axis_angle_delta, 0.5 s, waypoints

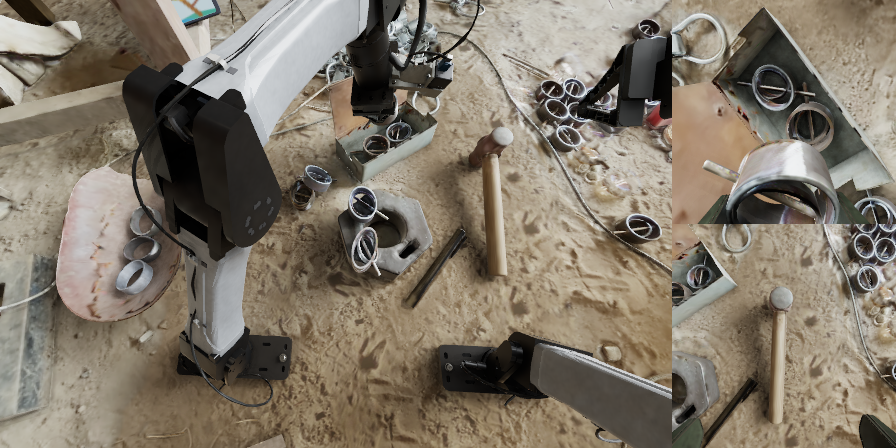R 280 -272 307, 49 1 -87, 2 -100 1, 92. L 439 -20 159, 28 -22 -93, -95 7 -30, 59. Camera 38 26 542, 38 6 -92, 5 -100 -4

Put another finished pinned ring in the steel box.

right position: 0.0 0.0 0.0; rotation: 0.19 -0.96 0.21 0.1; gripper: 9.2
left position: 1.9 -2.9 -2.0; rotation: 0.18 -0.22 -0.96 28.7; gripper: 1.8
